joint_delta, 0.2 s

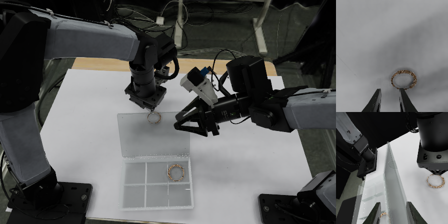R joints 38 82 31 12 -52 -3, 173 -7 132, -11 92 -39, 89 -9 -45, 37. L joints -39 112 75 -54 0 -14, 271 91 40, 0 1 -100, -43 -91 -1, 28. Camera -85 -3 579, 53 5 -84, 6 -100 -2

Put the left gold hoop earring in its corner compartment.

R500500500500500500499 L496501496501505496501
